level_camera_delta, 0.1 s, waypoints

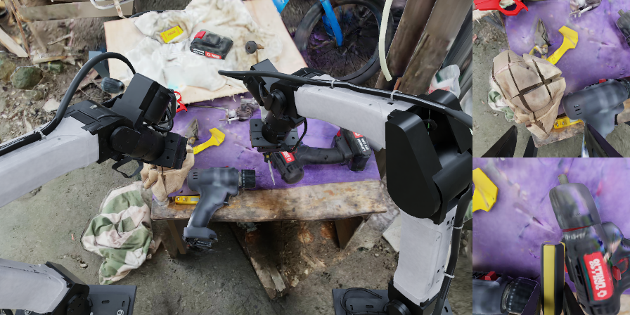R 70 649 467, -11 97 21, 99 9 10, 19. L -145 590 415, 17 87 46, 96 -5 -26, 66. Camera 730, 0 83 56, 100 0 0

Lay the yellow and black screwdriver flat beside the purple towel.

R581498456498594490481 L462486584507505498508
